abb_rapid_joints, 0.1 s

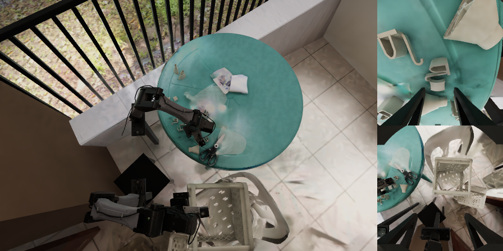R joints -13 77 99 -85 -6 -12, 274 -268 314, 44 3 -90, 3 -100 -2, 92. L joints -19 112 74 -53 0 47, 327 126 28, -1 1 -100, -91 -42 1, 55. Camera 279 -166 1180, 2 27 -96, 100 -7 0
T_ROB_R: MoveAbsJ [-12.6,77.2,98.6,-85.2,-6.3,-12.1], vmax, fine, tool0;
T_ROB_R: g_MoveTo 92.0;
T_ROB_L: MoveAbsJ [-18.8,111.9,74.0,-52.6,0.3,46.6], vmax, fine, tool0;
T_ROB_L: g_MoveTo 54.9;

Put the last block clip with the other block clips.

T_ROB_L: MoveAbsJ [-18.6,112.9,73.1,-49.6,0.5,45.8], vmax, fine, tool0;
T_ROB_L: g_MoveTo 55.0;
